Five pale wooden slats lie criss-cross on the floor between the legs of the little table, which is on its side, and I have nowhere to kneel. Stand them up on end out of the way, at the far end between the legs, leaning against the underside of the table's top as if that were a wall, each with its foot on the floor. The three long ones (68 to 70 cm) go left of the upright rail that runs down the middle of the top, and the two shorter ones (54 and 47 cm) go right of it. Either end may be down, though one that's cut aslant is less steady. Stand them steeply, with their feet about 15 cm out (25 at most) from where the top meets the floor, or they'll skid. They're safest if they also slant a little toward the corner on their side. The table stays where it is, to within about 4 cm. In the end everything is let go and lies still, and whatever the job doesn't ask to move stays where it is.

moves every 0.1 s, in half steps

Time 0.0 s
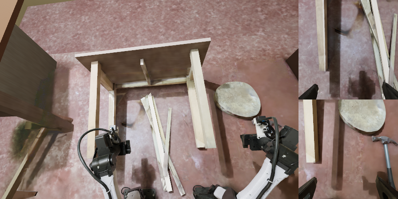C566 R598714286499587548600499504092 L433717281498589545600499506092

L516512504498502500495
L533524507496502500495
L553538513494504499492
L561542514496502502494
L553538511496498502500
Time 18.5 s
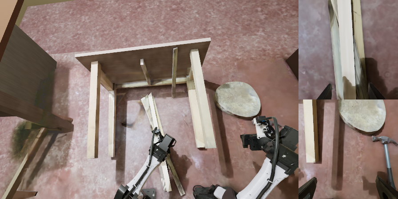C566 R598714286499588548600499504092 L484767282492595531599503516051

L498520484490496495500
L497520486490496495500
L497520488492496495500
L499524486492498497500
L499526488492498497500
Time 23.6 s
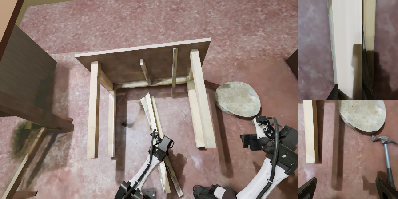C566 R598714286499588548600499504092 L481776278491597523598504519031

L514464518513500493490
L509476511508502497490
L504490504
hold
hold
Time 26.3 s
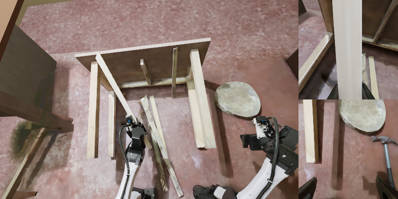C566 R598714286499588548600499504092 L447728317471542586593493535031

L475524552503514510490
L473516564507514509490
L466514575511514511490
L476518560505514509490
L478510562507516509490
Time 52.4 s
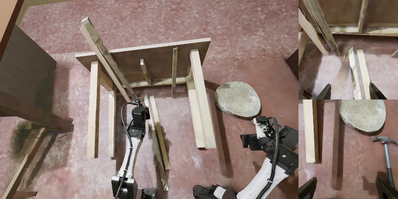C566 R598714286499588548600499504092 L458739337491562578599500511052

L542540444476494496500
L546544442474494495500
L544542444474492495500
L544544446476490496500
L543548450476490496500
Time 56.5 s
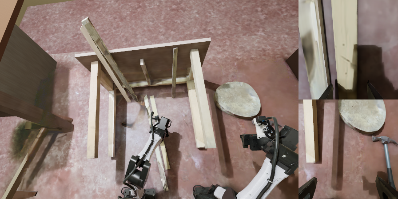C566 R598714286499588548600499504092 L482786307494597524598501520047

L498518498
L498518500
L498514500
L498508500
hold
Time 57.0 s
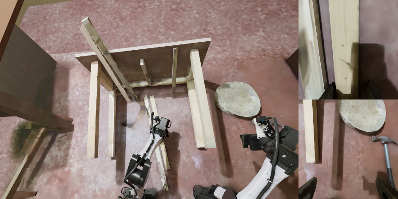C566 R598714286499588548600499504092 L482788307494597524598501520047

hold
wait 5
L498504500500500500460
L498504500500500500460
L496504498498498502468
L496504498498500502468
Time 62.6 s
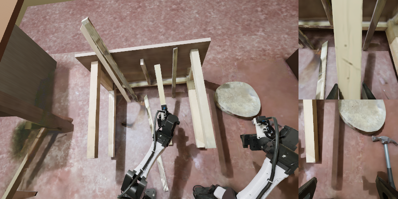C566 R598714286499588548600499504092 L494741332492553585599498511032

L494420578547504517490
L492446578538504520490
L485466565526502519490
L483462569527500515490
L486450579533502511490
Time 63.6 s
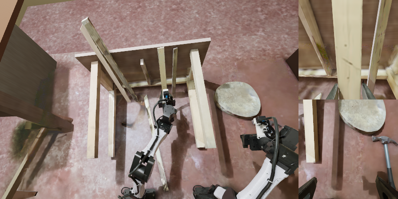C566 R598714286499588548600499504092 L495729362491508599600502509032

L496480582527506511490
L498482578525508509490
L498486562519508510490
L497488550515508508490
L496488542512506505490
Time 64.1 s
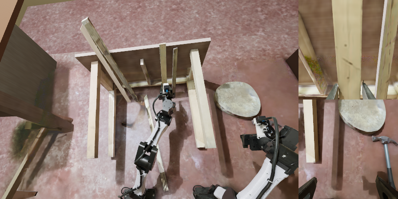C566 R598714286499588548600499504092 L495730375492496600600503508032

L494494536510506505490
L493498531508504505490
L493502527506504505490
L493506525504504504490
L492510523503504506490
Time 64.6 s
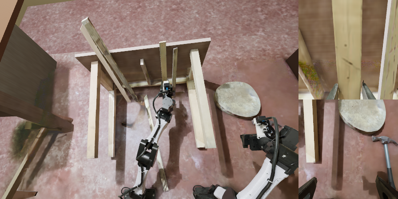C566 R598714286499588548600499504092 L496729380493493599600503508032

L492514523501504506490
L490520523499504506490
L490520519499504506490
L490520515497504506490
L493520513497504506490
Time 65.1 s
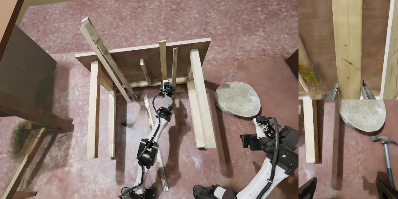C566 R598714286499588548600499504092 L495729381493491599600502508032

L493520511497504506490
L491520511497504506490
L491520511497504506490
L491520511497502506490
L495520508497502506490
L498520504497500506490
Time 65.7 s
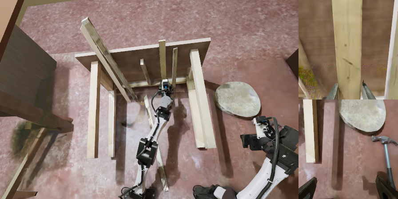C566 R598714286499588548600499504092 L494729383495490599600503506032

L500520502
L500520502
L498520502
L498520502
L498518502496500502525
L498518502496500502525
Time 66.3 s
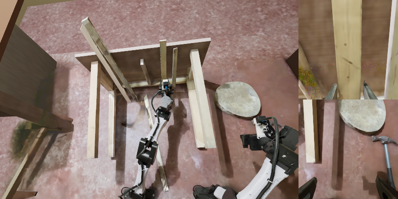C566 R598714286499588548600499504092 L495729383495490599600504505035

L498516502496500502521
L500482496
L503448492509500493500
L503444492511500493500
L503446472505500492500
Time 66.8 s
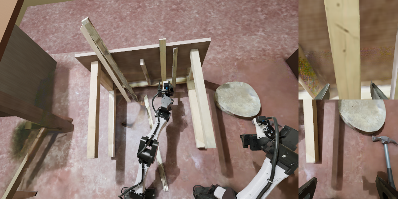C566 R598714286499588548600499504092 L494739384495497600600508506056

L503452452499500494500
L499458428491498493500
L501466414485498490500
L507474416485496490500
L504484418483496490500
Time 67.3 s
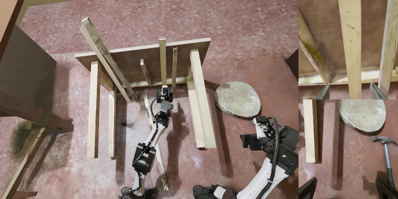C566 R598714286499588548600499504092 L492738370494509599599509505056

L497496415479494490500
L491502415477492490500
L489498414477490488500
L487498414477490486500
L488498424479490486500
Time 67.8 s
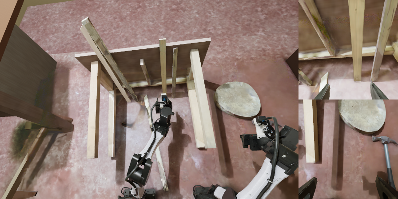C566 R598714286499588548600499504092 L490743353492532594599509506056

L487500426479490486500
L486508422477488488500
L489506429479490488500
L487506428479490488500
L485510426477488488500
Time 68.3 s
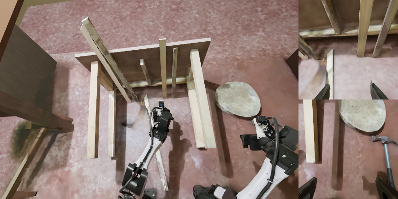C566 R598714286499588548600499504092 L485749338488552584599508509056

L489510433479490488500
L493510433479492486500
L491518427475492485500
L495516435477494486500
L497518435478494484495
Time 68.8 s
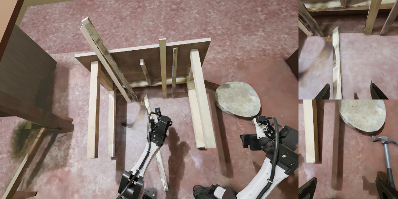C566 R598714286499588548600499504092 L480754324485569571599508513055

L493524429474492483495
L495522435477492486500
L492524437478492484500
L489528433473492485500
L490528437473494487500
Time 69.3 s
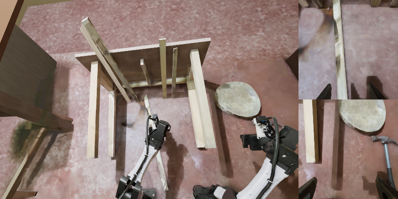C566 R598714286499588548600499504092 L478761310487583554599506515052

L488530440473492485500
L484536436471490485500
L486534442475490487500
L491536453477492488500
L492536461479494488500
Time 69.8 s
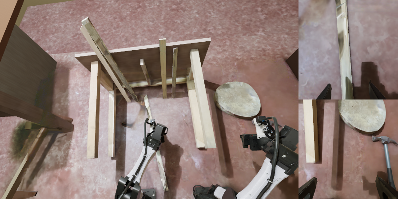C566 R598714286499588548600499504092 L475768300490592539598504517052

L492536463481494490500
L493534467483494492500
L496526476486496495500
L496526481488496497495
L495528485490496497495
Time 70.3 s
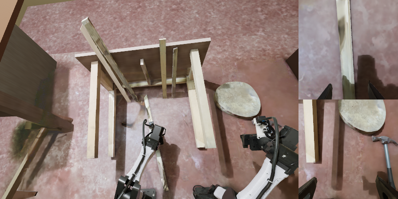C566 R598714286499588548600499504092 L474772295494595530598501518049

L495532485488496499500
L495534487488496499500
L497534490488496499500
L497534490490496499500
L497530492492496499500
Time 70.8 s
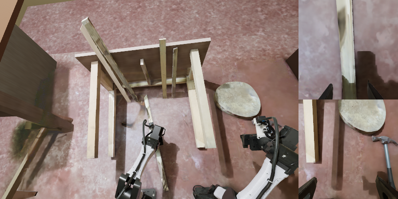C566 R598714286499588548600499504092 L474776293494596526598501519048

L497524494494496499500
L496518496496496500500
L498516498
L498516498
L498514498
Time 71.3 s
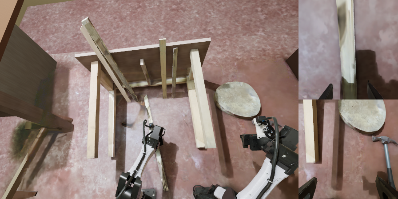C566 R598714286499588548600499504092 L474778293494597524598501519048

L498508498
hold
hold
hold
L498518502
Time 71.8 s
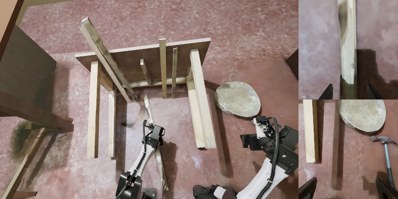C566 R598714286499588548600499504092 L473778293494597524598501520048

L496530502
L494536497
L496530496
L498522498
L500518500
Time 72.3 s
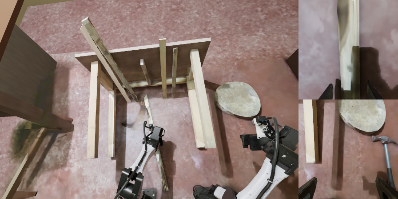C566 R598714286499588548600499504092 L473785293494597524598501521048

L498518498
L498518498
L498518498
L500514498
L500508498
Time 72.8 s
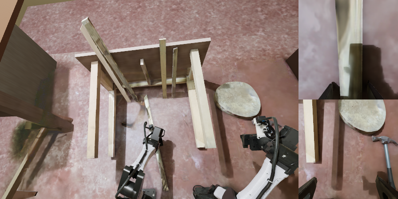C566 R598714286499588548600499504092 L473788293494597524598501521047

hold
hold
hold
L500502500498502500460
L500502500498502500460
L498500500498502502470
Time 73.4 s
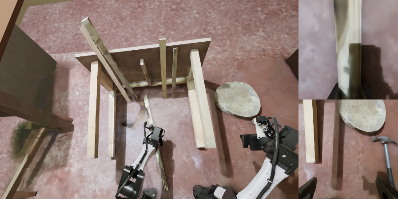C566 R598714286499588548600499504092 L473788293495597524598500521030

L500500500498502502470
L500500500500502502470
L500490500
L498480500
L500460502
L502440504504500500490
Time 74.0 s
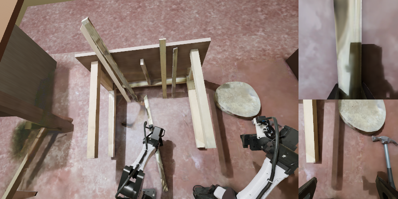C566 R598714286499588548600499504092 L472787292493597521598502521030

L503430508510500499490
L505424513516500500490
L508432521518502498490
L509440527520502498490
L509448525518502498490
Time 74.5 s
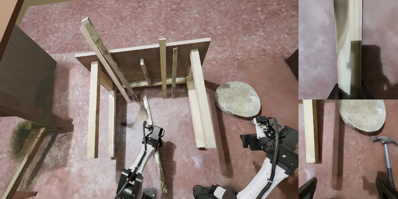C566 R598714286499588548600499504092 L472783290493598519598503521030

L508452523516500498490
L508452523516500498490
L508452523516500498490
L506458521514500499490
L501474512510500501490
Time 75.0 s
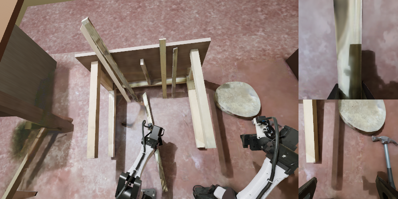C566 R598714286499588548600499504092 L472778293494597525598500521030

L500492504
hold
hold
L502504498
hold
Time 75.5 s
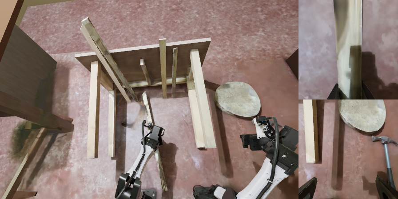C566 R598714286499588548600499504092 L472777294493596527598501521030

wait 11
L498502498
L496482500506500501490
L496460502512500503490
L491422511526500505490
L484392520538500506490
L473374531545500509490
L468370541549500513490
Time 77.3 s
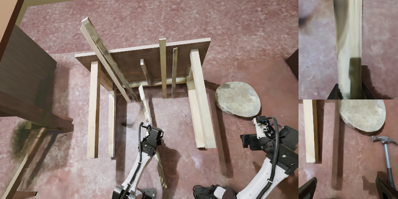C566 R598714286499588548600499504092 L471762296492589545598498522030

L466370555551500513490
L465366565553502513490
L462360575555502516490
L458360580555502516490
L455364590555502516490
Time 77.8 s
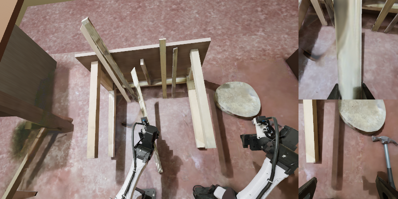C566 R598714286499588548600499504092 L467740310489567573598495520030

L456370596553504517490
L457378606551506517490
L462392615548506519490
L469426607536506518490
L478452594526510517490
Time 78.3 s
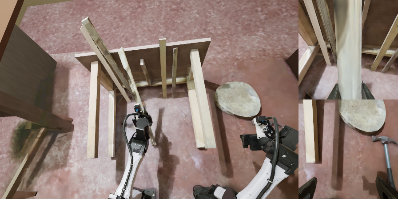C566 R598714286499588548600499504092 L460720331485536592598495518030

L483456589523510512490
L489458569519510510490
L491454571521512508490
L492452580525512509490
L489452591527512507490
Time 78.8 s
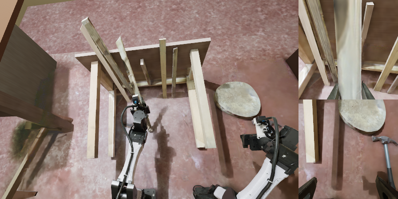C566 R598714286499588548600499504092 L457715346486520597599496515030

L491466571519510508490
L491470571519510508490
L490464579523512508490
L486460593527512507490
L489470573519510506490
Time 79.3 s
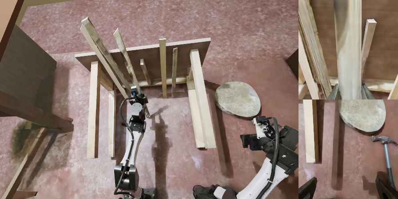C566 R598714286499588548600499504092 L454712361488506599599495513030

L492480574517510508490
L492480578519510508490
L489478583521510506490
L487486571517510508490
L490492559513510507490
